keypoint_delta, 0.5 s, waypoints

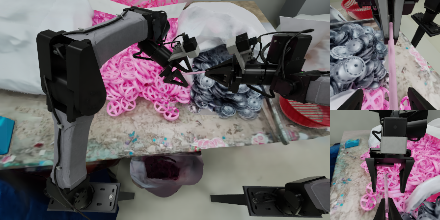R 138 312 332, -92 23 31, 31 -3 95, 5. L 78 360 359, 78 56 -28, -33 -1 -94, 65. Camera 522, 0 85 53, 100 0 0

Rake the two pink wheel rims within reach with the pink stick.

R498520505505509509503511499 L500500500498500496502500504
